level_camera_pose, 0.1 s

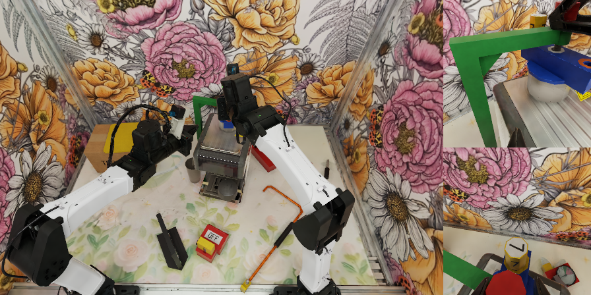R 25 496 597, -13 45 89, 99 0 14, 37. L -89 568 548, 62 18 76, 78 0 -63, 0. Camera 883, 0 77 64, 100 1 0
R506624399487545589599500514037 L478642387562518576578500437000

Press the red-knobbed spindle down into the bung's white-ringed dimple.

R506621400486542590599500515036 L478642387562519576578500437000
